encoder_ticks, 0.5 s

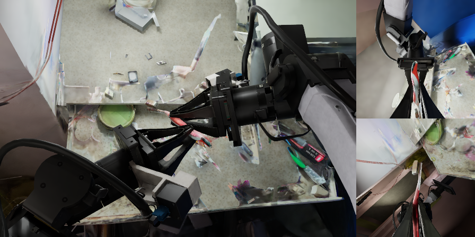R joints 4 106 83 -65 -69 41, 339 -51 199, -4 93 -35, -61 -30 -73, 10. L joints -33 78 33 41 28 50, 298 -57 234, 49 -87 -6, -60 -29 -75, 12. Camera 147 3 718, 34 -10 -93, -3 -100 9
2088,3259,2998,1309,1266,2517,10,1673,2939,2427,2512,2364,2620,12

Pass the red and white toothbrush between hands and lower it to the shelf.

2088,3259,2997,1309,1266,2517,46,1673,2937,2425,2511,2364,2620,8
